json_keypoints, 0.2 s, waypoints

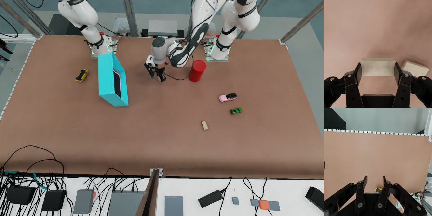R 309 -921 301, 0 0 -100, -100 -2 0, 55. L 298 9 63, 1 0 -100, -87 -49 -1, 59. Camera 840 28 931, -32 0 -95, -2 100 1
{"right": {"points": [309.0, -921.1, 421.3, 346.4, -920.0, 301.2, 271.4, -921.9, 301.3]}, "left": {"points": [297.4, 8.8, 182.8, 263.9, -10.8, 62.5, 333.0, 28.3, 63.2]}}

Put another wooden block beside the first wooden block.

{"right": {"points": [308.9, -921.2, 421.3, 345.9, -920.2, 301.2, 271.7, -921.9, 301.3]}, "left": {"points": [300.9, -0.6, 173.0, 281.6, -6.2, 53.1, 319.3, 3.9, 53.0]}}
